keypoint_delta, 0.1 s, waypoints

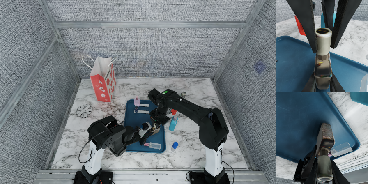R 98 792 386, -19 97 -17, 70 1 -71, 21. L 71 849 372, 86 26 43, 45 0 -89, 24. Camera 896, -1 78 63, 100 1 0

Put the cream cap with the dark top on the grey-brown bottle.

R501518502517501484487500515 L499501500490498520512498477
